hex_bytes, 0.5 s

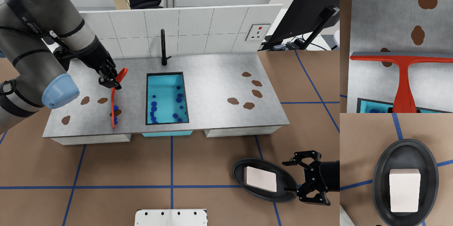R 375 557 69, -38 92 11, -27 0 -96, 80. L -191 439 370, 23 97 3, -18 2 98, 35. Camera 700, -1 87 49, 100 1 0

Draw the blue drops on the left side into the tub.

8618008087E98228081486AE7FE85181D815830FFE
